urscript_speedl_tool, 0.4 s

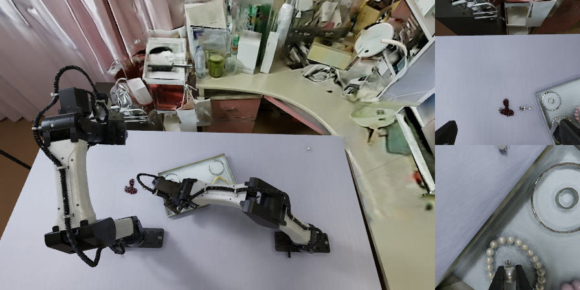R -157 934 256, -30 94 19, 53 0 85, 11. L -338 654 392, -1 88 47, 100 2 -2, 94. Camera 967, 1 88 48, 100 -1 0

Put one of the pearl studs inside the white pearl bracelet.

speedl(in_tool([-0.001, 0.004, 0.018, -0.08, 0.00, 0.22]), a=5) # right
rq_move(255) # right
speedl(in_tool([0.000, 0.000, 0.000, 0.00, 0.00, 0.00]), a=5) # left
rq_move(0) # left
